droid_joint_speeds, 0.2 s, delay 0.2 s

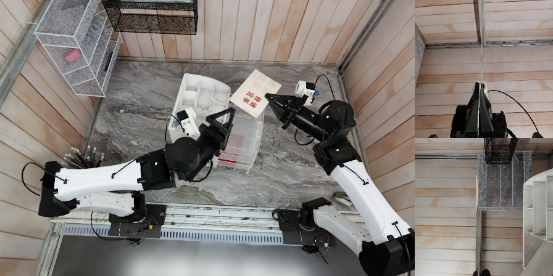R joints 18 52 45 10 -36 92, 272 -113 362, 58 82 5, 2 4 -100, 1. L joints -76 60 53 6 -41 -88, 187 1 372, 81 -58 0, -2 -3 100, 67. Camera -166 42 934, 47 2 -88, 4 -100 0

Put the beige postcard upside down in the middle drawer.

[0.00, 0.00, 0.00, 0.00, 0.00, 0.00, 1.00, 0.00, -0.01, -0.01, 0.00, 0.01, -0.01, 0.28]
